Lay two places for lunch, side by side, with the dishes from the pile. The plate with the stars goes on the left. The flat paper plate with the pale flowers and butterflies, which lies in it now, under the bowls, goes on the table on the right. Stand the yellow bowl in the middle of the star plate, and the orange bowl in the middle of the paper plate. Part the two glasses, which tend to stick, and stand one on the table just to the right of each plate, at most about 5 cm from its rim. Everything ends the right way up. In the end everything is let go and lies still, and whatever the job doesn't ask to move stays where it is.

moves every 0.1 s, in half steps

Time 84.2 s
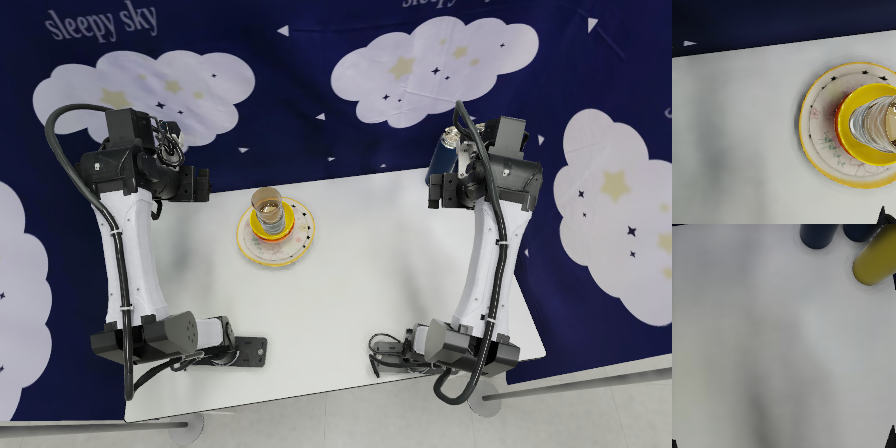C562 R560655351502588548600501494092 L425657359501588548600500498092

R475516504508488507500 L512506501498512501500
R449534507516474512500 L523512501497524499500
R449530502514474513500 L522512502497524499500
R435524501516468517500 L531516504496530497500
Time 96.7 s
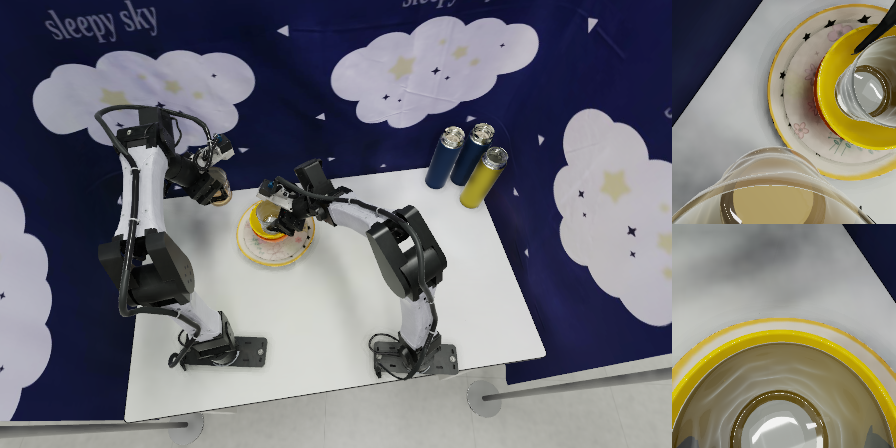C562 R456706368421560515521503598072 L432683374532591525567497425072

R491498505502500504479
R490498503500500504479
R490498503
R489498501
R489498501
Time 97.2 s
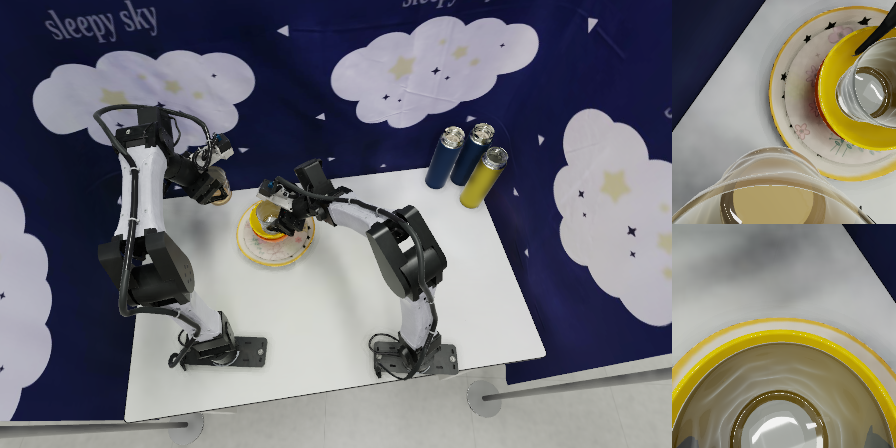C562 R456706368422560515521503598072 L432682374533591526566497425072

R489498501
R491498500
R493500499
R495500498
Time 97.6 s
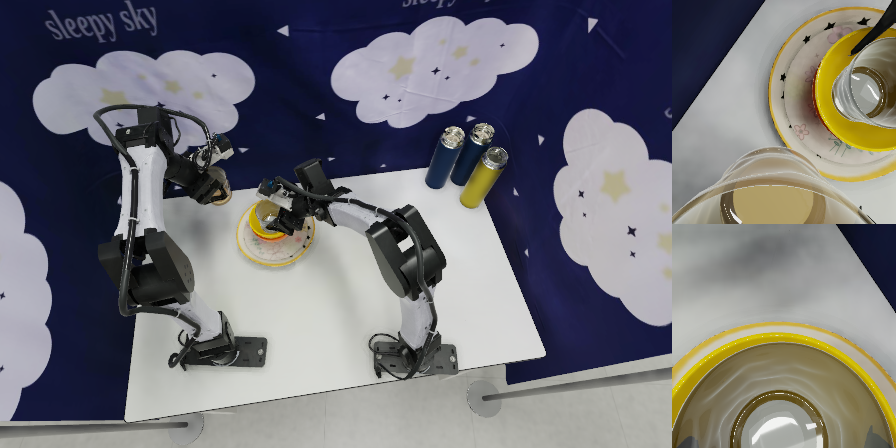C562 R455706368421559516521503598072 L432682374533591526566497425072

R495500498
R496500497
R496500497
R496500497
R496500497
R496500497
R496500497
R496500497
R496500497
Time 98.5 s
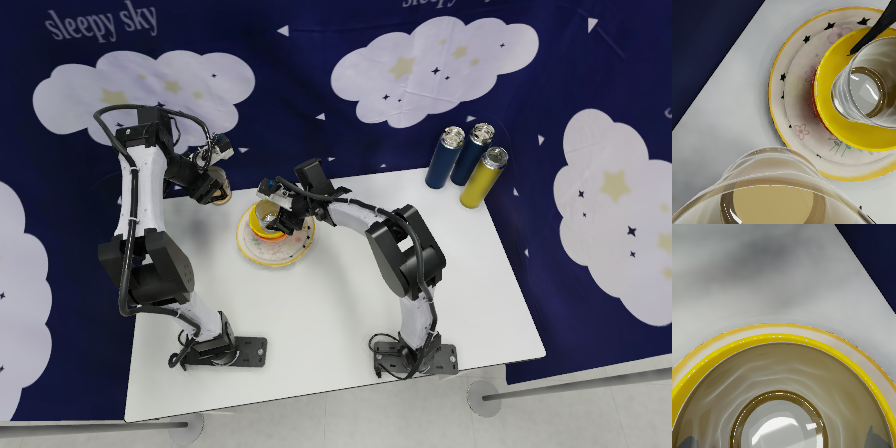C562 R455705369421559516522503598072 L432682374533591525566497425072

R496500497
R496500497
R496500497
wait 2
R497474499
R496446502503500501490
R495416503
R493388508509500504490
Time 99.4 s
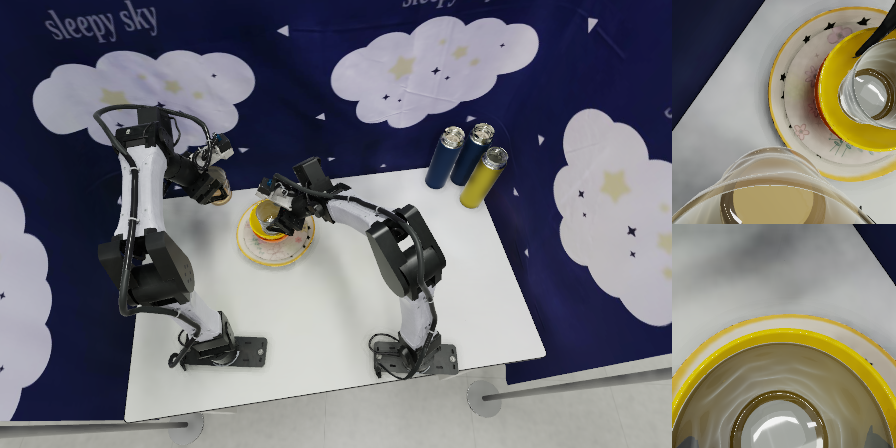C562 R456705367423563512522508597072 L432682374533591525566497425072

R490376510515500510490
R499358512518502513490
R514348506517504511490
R513364507518504513490
